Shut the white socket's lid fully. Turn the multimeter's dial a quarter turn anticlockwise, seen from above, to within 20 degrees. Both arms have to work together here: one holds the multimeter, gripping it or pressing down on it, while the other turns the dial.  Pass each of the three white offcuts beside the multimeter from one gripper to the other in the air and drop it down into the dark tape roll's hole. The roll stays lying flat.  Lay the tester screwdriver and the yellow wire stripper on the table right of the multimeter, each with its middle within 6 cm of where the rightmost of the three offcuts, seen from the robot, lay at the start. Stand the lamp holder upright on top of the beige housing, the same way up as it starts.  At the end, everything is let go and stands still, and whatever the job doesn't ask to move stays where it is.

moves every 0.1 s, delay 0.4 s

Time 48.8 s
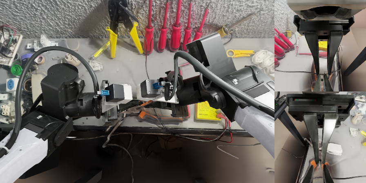C577 R498621271420559490489502599015 L496620272594533511513497401004

R532494507499512488500 L468476516511498508500
R536493506500513488500 L464482518510498510500
R538493506501514487500 L460488518509498511500
R541497503499514487500 L460488521510499511500
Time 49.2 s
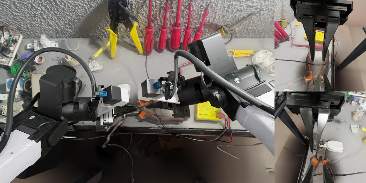C577 R501622270422562490492506599015 L491622268591541508515487402004

R543505499497514486500 L459489521510499511500
R545511498496514485500 L458492522510499512500
R535510497497511488500 L469496518508500509500
R535509497497511488500 L469500517506500510500
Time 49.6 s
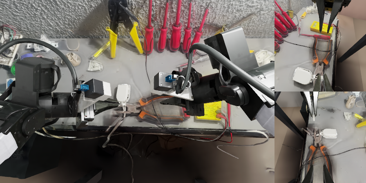C577 R510620273429570498503506600015 L479620270585552510520487403004

R537508496497512488500 L465504516503500511500
R543509496496513487500 L457506519502499513500
R535506496497511489500 L467504517503499510500
R535507496497511488504 L467504517503499510500
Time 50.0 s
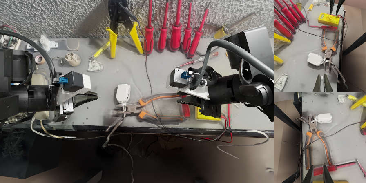C577 R521622274437578503514508599015 L467618275578561515523494403004

R537508495497511487500 L463504515501499511500
R544509495496513486500 L456505518501498512500
R536507495497511489500 L466505515501499510500
R536507495497511488500 L466505514501499510500
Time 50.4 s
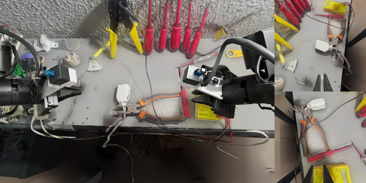C577 R530624275445583507524508597015 L456619278571569516525496403004

R538507493497511488500 L463505513499499511500
R543508493497513486500 L454506516499498513500
R536506494497511488500 L464506513500498510500
R534507493497511488500 L464508512500499511500
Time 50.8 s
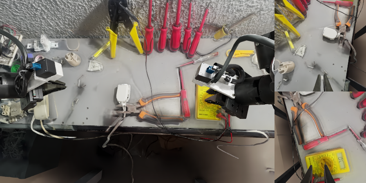C577 R540626276454589509534508594018 L444620282563576517528499404004

R535510493497512487500 L462508511498498512500
R540512494496514486500 L456509514498497513500
R540517493495515484500 L453515512497496515500
R535520493495515484500 L456519509497497515500
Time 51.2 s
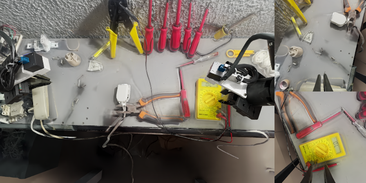C577 R550628276464593510543506590018 L433621285553583518531501405004

R530523491495514484500 L461520506497497514500
R523520491495511488500 L472514505497498510500
R521520493496511489500 L476512505498498509500
R518521494496510490500 L479511506499498508500
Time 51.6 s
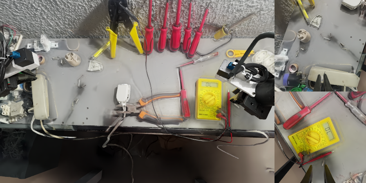C577 R558630276476596512552503585018 L420624289542589518533504406004

R517523492495510490500 L479512506499498507500
R516523492495508491500 L481512504498498506500
R514522491495507492500 L483511504498498505500
R512521491495507492500 L485509505499498505500
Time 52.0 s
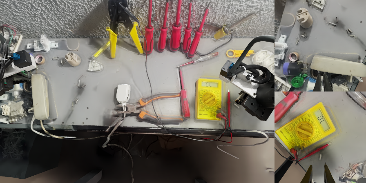C577 R563633276486598512560499580018 L413628289531594516535504406004

R512520491495506493500 L485508505500499504500
R512520492495506493500 L486508505499498504500
R511521491495506493500 L486509504499498504500
R510518492496505494500 L488508504499499503500
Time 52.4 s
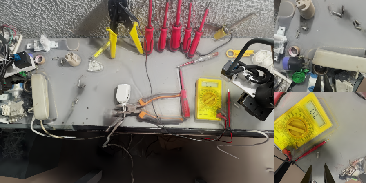C577 R566636276492599511564496577018 L409631289526595515536505407004

R509516491496504495500 L491506503
R508515491496503495500 L493505502
R507515491496503496500 L494504503
R507514491496503496500 L494504503
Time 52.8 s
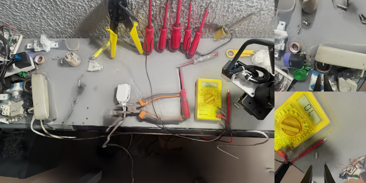C577 R567638276495599511566495575018 L406632290522596515536507407004

R507514491496503496500 L494504503
R505511493497502497500 L495503502
R503506496498501498500 L497500502
R502502499 L499499502
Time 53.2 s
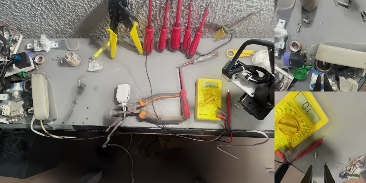C577 R568638276496599510567495574018 L406633290521597515536507407004

hold
hold
hold
hold
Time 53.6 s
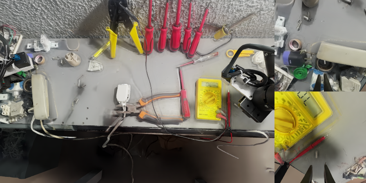C577 R569641274499600507568495573018 L404634290521597515537507407004

hold
R500508499498500500500 L501510498497500499500
R501515497496500500500 L501520496494500498500
R501520496494500499500 L502525495493500498500
R501521495494500499500 L502523494493500498500
R501516496495500500500 L501512496496500499500
R501512497497500500500 L501506497
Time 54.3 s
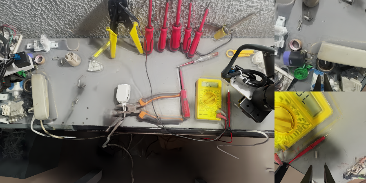C577 R569643274500600506568496573018 L404635290521597514537505407004

R500506499 L501501498
R500503500 L501500498
R500503500 L501500498500500500514
R500502500 L501500498500500500509
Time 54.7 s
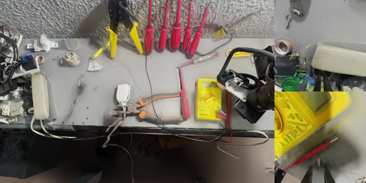C577 R570649272501600498568501573018 L404642289523597508537499407004

R500503500 L501501498
R500503500 L501500498
R500503500 L501500498
R500503500 L501501498
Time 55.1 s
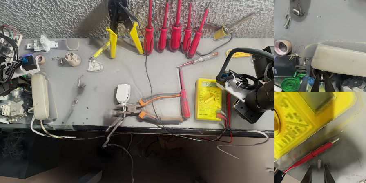C577 R570650272501600498568501573018 L404642289523597507537499407011

R500503500 L501501498
R500503500 L501500498
R500503500
R500503500500500500495 L500490501502500501500
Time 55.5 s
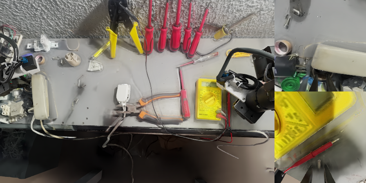C577 R570650272501600498568501573018 L404642289523597508537499407013

R500503500500500500495 L500481502505500501500
R500503499499500500493 L499466504509500502500
R500502498499500500494 L499452506513500504500
R499502498499500501495 L499453506513500504500
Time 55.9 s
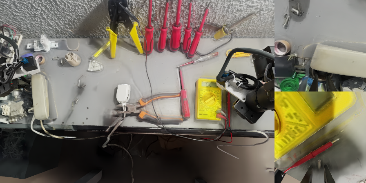C577 R570650272501600498568501573017 L405642289523597507537498407013

R498502497499500501495 L513461501509501498500
R498502497498500501495 L527471496505502492500
R497502496 L537475492502503487500
R498499498500500502500 L547475490502504484500
